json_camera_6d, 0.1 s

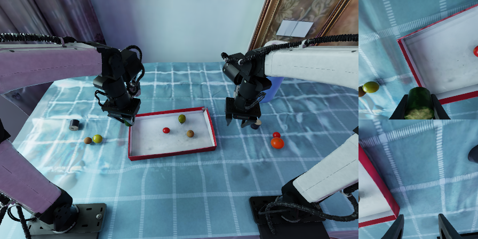R 195 14 576, 0 63 77, 99 13 -10, 46. L -176 5 570, 0 60 80, 98 18 -13, 30. Camera 551, 1 -61 -80
{"right": {"position": [0.195, 0.014, 0.576], "rotation": [0.167, -0.763, 0.624, 0.986, 0.132, -0.102], "gripper": 0.046}, "left": {"position": [-0.176, 0.005, 0.570], "rotation": [0.222, -0.781, 0.584, 0.975, 0.181, -0.129], "gripper": 0.030}}

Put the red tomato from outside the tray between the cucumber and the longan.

{"right": {"position": [0.236, 0.011, 0.568], "rotation": [0.133, -0.777, 0.615, 0.991, 0.111, -0.074], "gripper": 0.046}, "left": {"position": [-0.145, 0.017, 0.557], "rotation": [0.248, -0.765, 0.594, 0.969, 0.201, -0.147], "gripper": 0.025}}
